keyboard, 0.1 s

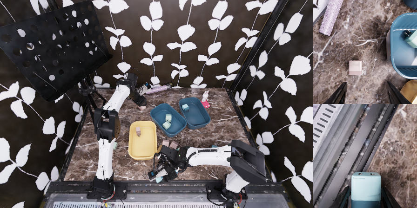R 28 845 194, -43 87 -23, -44 2 90, 50. L -93 745 640, 35 89 29, 62 1 -78, 64. Camera 867, 0 77 64, 100 -1 0

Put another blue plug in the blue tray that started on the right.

L> a4 f12 w3 k1 q1
